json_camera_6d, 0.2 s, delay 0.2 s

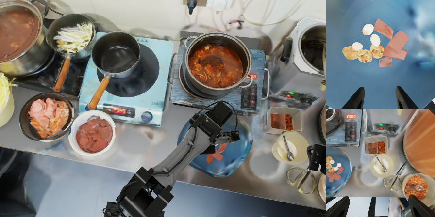R 441 118 696, 9 -17 98, 99 15 -7, 92. L 142 122 923, 14 30 94, 7 95 -31, 48. Camera 1018, 0 -32 -95
{"right": {"position": [0.441, 0.118, 0.696], "rotation": [0.132, -0.974, -0.185, 0.987, 0.147, -0.069], "gripper": 0.092}, "left": {"position": [0.142, 0.122, 0.923], "rotation": [0.987, -0.115, -0.113, 0.075, 0.948, -0.310], "gripper": 0.048}}

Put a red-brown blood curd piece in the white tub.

{"right": {"position": [0.441, 0.118, 0.696], "rotation": [0.132, -0.974, -0.185, 0.987, 0.147, -0.069], "gripper": 0.092}, "left": {"position": [0.141, 0.128, 0.927], "rotation": [0.989, -0.114, -0.090, 0.079, 0.942, -0.326], "gripper": 0.048}}
